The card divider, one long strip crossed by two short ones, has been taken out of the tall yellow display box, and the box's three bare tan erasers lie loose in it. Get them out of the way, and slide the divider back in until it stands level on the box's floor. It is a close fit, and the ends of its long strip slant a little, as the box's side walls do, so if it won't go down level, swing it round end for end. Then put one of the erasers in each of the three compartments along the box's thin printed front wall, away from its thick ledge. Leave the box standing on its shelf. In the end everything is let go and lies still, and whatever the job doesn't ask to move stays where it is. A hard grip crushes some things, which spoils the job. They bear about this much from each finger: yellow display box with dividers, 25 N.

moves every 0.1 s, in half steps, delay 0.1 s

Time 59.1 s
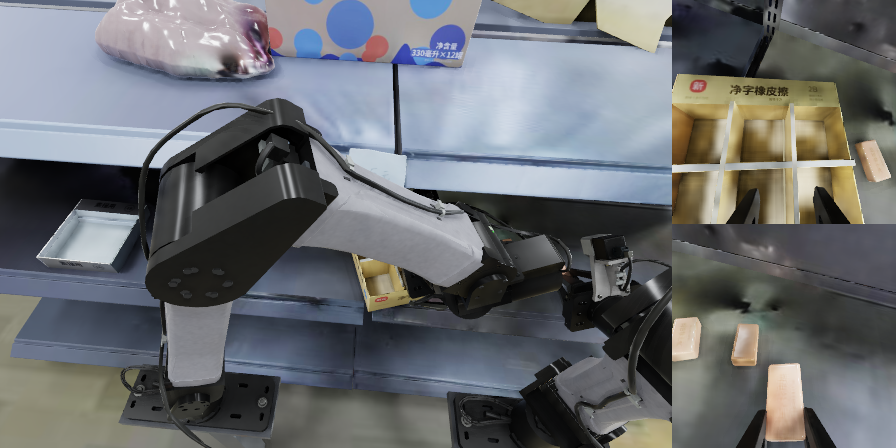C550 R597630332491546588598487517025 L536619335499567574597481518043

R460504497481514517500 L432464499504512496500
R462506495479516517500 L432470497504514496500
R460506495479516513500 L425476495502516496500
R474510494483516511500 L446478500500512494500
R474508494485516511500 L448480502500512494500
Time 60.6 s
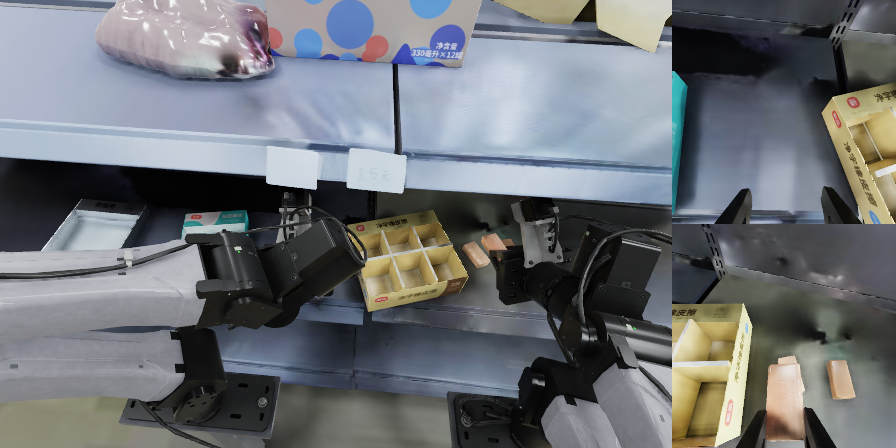C550 R566618334487554583598494520025 L489618333511565575599489494049

R490472497502522502500 L443512494499524512500
R486468499504518502500 L441518490497524514500
R474476498506514506500 L439508494499522512500
R472486498507514508500 L446500496501520512500
R476488500507512508500 L464496496503518508500
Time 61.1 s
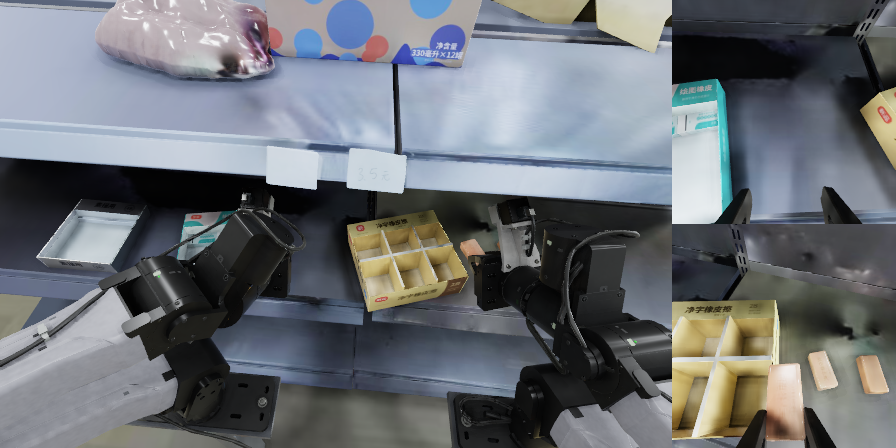C550 R557617331483556581598497522025 L474619334511564576599495490049

R488500501502514506500 L476494494502518506500
R498506502502514504500 L480492493504514504500
R496512502500510502500 L476490498506506502500
R494514502500508500500 L484488497506506500500
R502508506502508500500 L496490498504508498500
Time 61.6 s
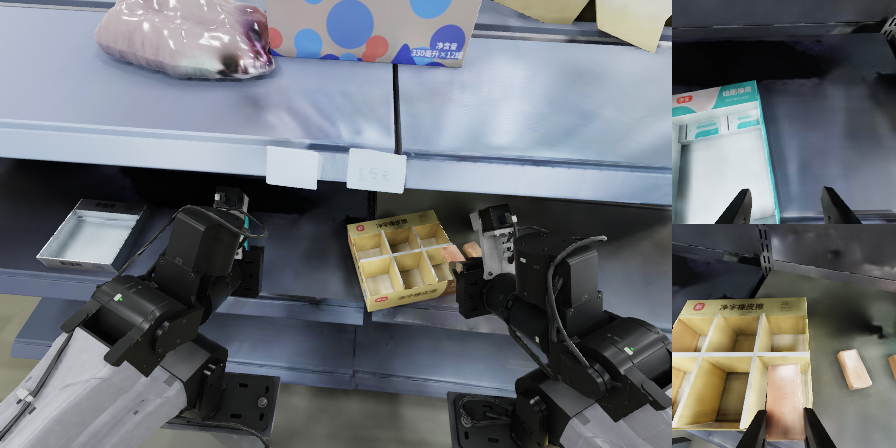C550 R550618328478556580597502525025 L465619334507563577600501490049

R507506510502510498500 L504482504508508495500
R511502511502512498500 L509474507514508493500
R511500511504510498500 L511468511517506491500
R509500511504510498500 L509464515519504489500
R511498511504510498500 L509464517519504489500
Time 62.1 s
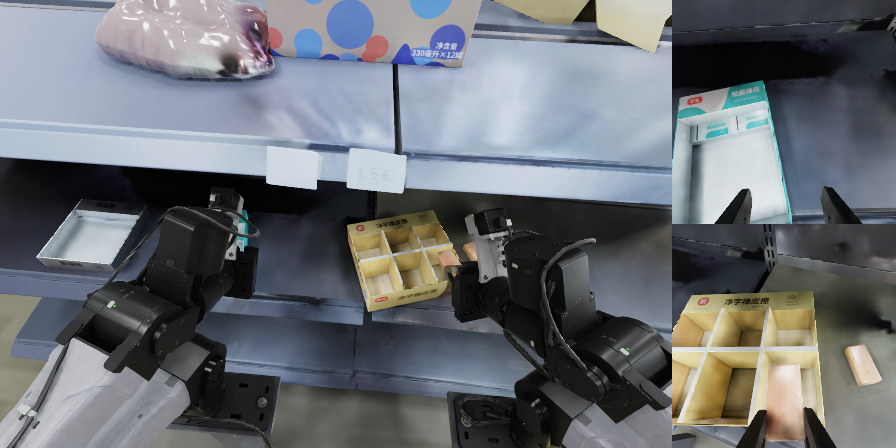C550 R548619327478557579597503525025 L463619334506563578599504490049

R509498511504510498500 L507462520519504489500
R511500511504510498500 L511462519519504487500
R511498511504508498500 L515462517519506487500
R511498513504508496500 L517464515519506489500
R511500513504508496500 L517464515517506489500
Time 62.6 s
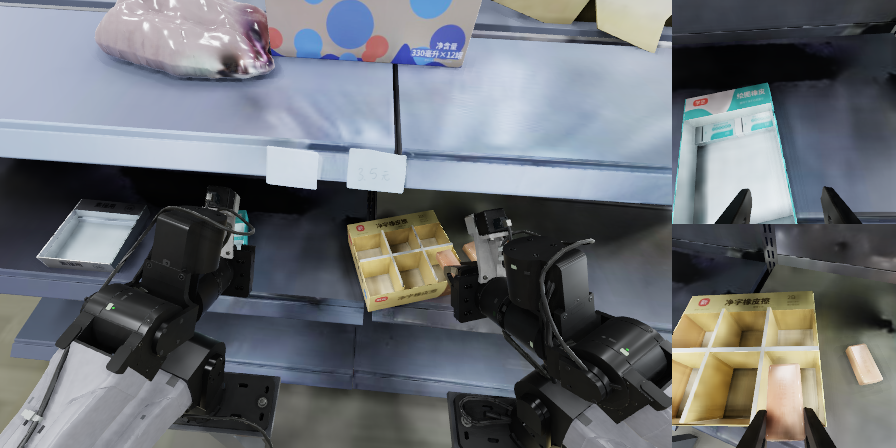C550 R548619327478557579597504525025 L462618334505562578599504491049

R511498511504508498500 L515466515517506489500
R507494512506506500500 L515466515517504489500
R503490510506504502500 L513470513515504489500
R500492506506502502500 L509478509510502493500
R500496504 L506488506506502496500
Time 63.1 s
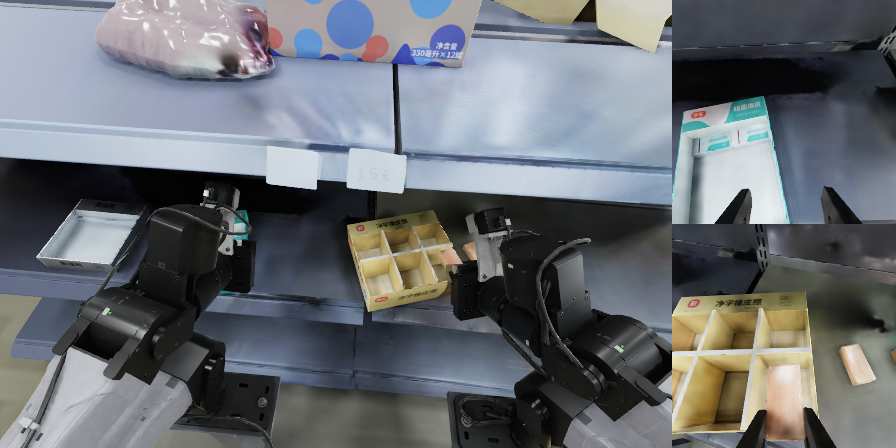C550 R549620328481557580598502522025 L463615336508557582599501489049

L502494502
hold
hold
hold
hold
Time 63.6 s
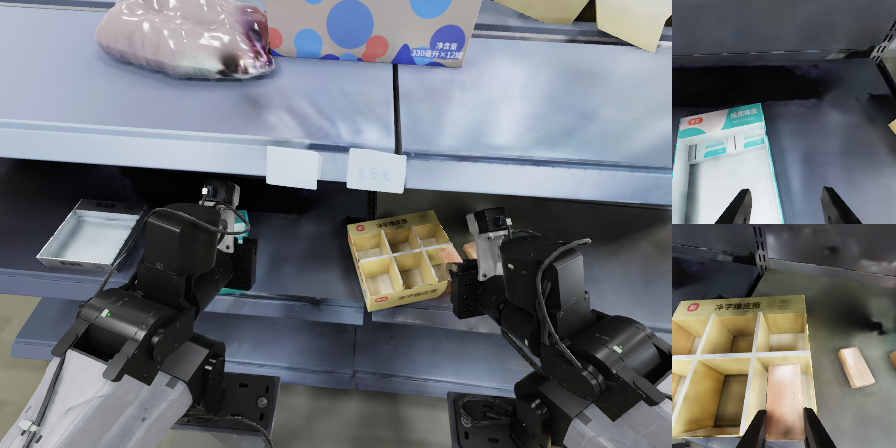C550 R549620329481556581598502521025 L464614336510555583599500488049

R496488504496500498490
R493478511494500496490
R491482513488500495490
R491478517488500495490
R491482519488500495490
R489486519487500493490
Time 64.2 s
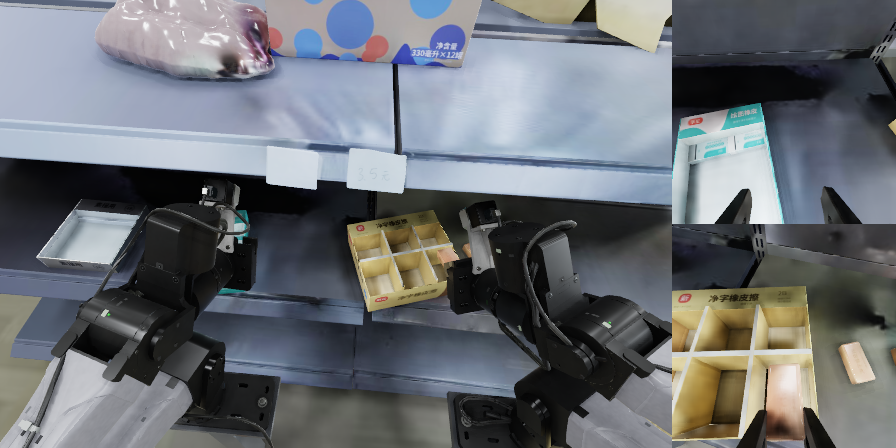C550 R549621330484564575598499521025 L464614336510555583599500488049

R487490519487498493490
R485492519487498493490
R487492519488498495490
R489492517490498495490
R492500507492498497490
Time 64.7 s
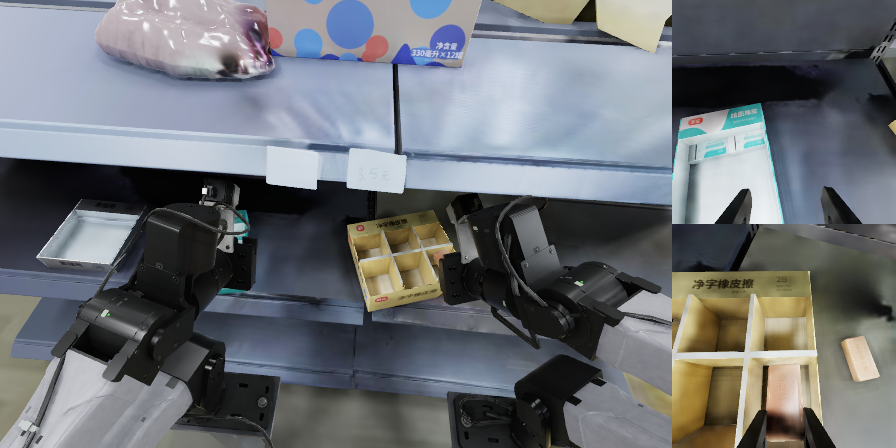C550 R548624331489574567598495521025 L464614336510555583599500488049

R498510496494498496490
R498506496496498498514
R500504496498498500507
R500504496
R500504494
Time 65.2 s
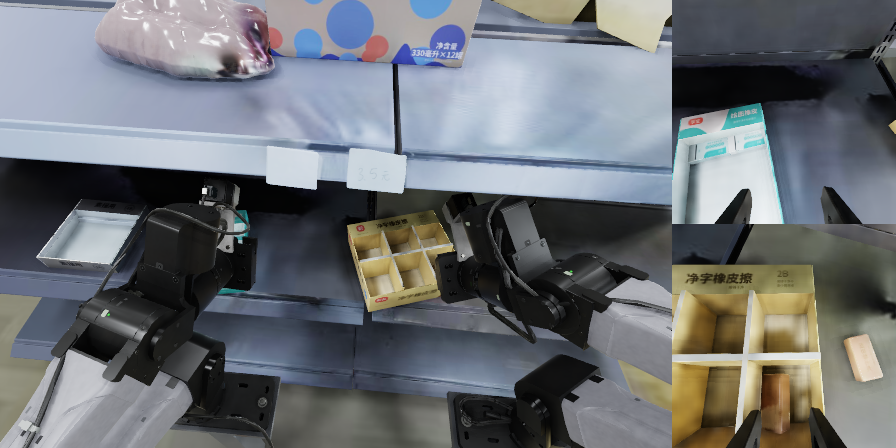C550 R548625332490576565598494521033 L464614336510555583599500488049

R500506494
R500506494
R500506494
R498498498506498504500
R494492502515498509500
R491478509525498514500
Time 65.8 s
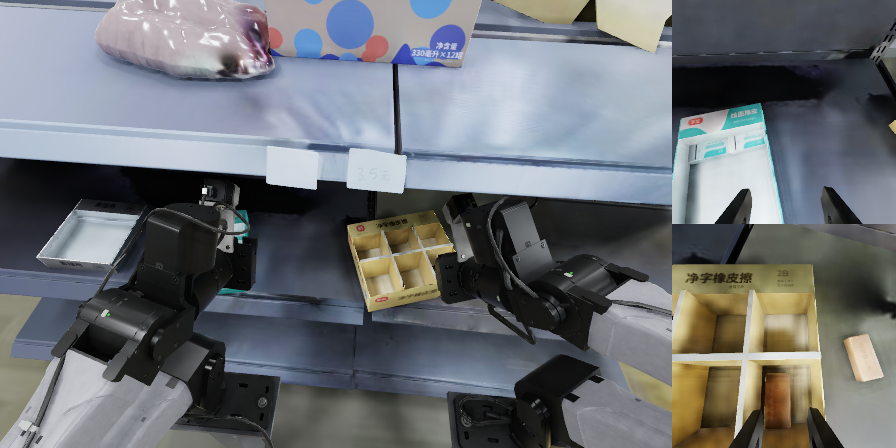C550 R548625331490575566598494521032 L464614336510555583599500488049

R487462517531498518500
R481456519533494520500
R477458518531488520500
R478450524535482518505
R478438532539476515505
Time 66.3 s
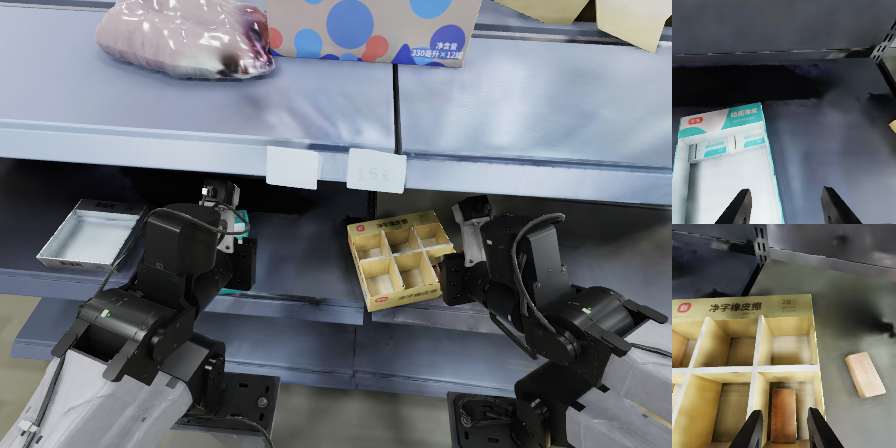C550 R547621333482561577598501522033 L464614336510555583599500488049

R499444542541476509505
R515454549540476503500
R526458552538474495500
R522448553542468491500
R519454551539462485500
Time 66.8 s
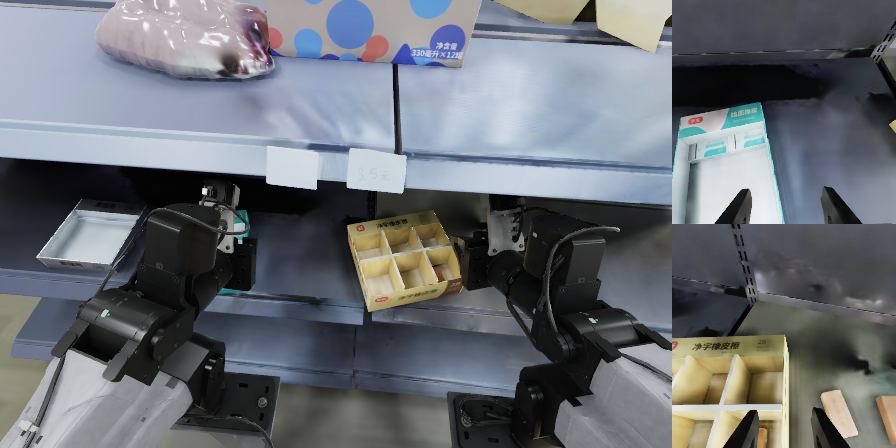C550 R555616342479545587597501524037 L464614336510555583599500488049

R523464549539460481500
R527486540533460480500
R528500534531462478500
R507490522529468482500
R499502508523470486500
